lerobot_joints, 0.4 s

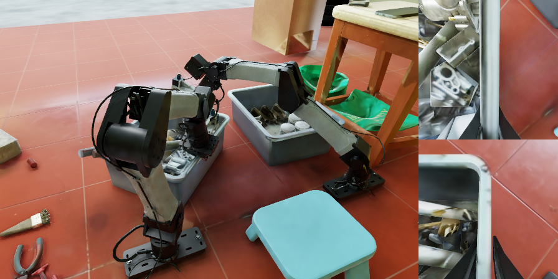R joints 38 148 144 -52 -3 -4, 492 79 107, 40 39 -83, 68 -74 -1, 24. L joints -41 76 50 -44 0 7, 216 123 100, 26 -22 -94, -74 -67 -5, 16. Camera -412 360 647, 75 -31 -58, -38 -92 0
{"right_j1.pos": 37.7, "right_j2.pos": 148.1, "right_j3.pos": 143.8, "right_j4.pos": -52.3, "right_j5.pos": -3.3, "right_j6.pos": -4.2, "right_grip.pos": 26, "left_j1.pos": -40.8, "left_j2.pos": 76.1, "left_j3.pos": 50.3, "left_j4.pos": -44.5, "left_j5.pos": 0.1, "left_j6.pos": 7.1, "left_grip.pos": 17}

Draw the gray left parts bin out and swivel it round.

{"right_j1.pos": 36.1, "right_j2.pos": 143.8, "right_j3.pos": 141.7, "right_j4.pos": -53.4, "right_j5.pos": -3.6, "right_j6.pos": 15.2, "right_grip.pos": 1, "left_j1.pos": -40.2, "left_j2.pos": 72.9, "left_j3.pos": 52.4, "left_j4.pos": -46.5, "left_j5.pos": 3.5, "left_j6.pos": 28.2, "left_grip.pos": 0}
